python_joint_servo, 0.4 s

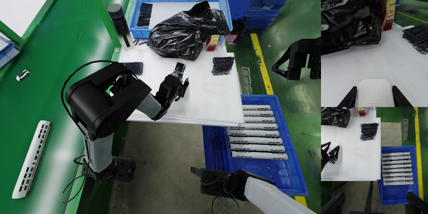R joints -12 76 97 -83 -7 -12, 275 -267 301, 48 2 -88, 4 -100 0, 95. L joints -36 121 44 56 -13 -6, 422 -25 25, 87 -34 -36, -36 -93 0, 53. Camera 58 2 549, 37 10 -93, 12 -99 -6
right.servo_j([-0.205, 1.323, 1.700, -1.455, -0.116, -0.217])
right.gripper.move(0.095)
left.servo_j([-0.621, 2.116, 0.766, 0.975, -0.235, -0.100])
left.gripper.move(0.053)

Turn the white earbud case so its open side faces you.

right.servo_j([-0.137, 1.248, 1.564, -1.384, -0.158, -0.049])
left.servo_j([-0.616, 2.032, 0.756, 0.887, -0.216, -0.205])
left.gripper.move(0.046)
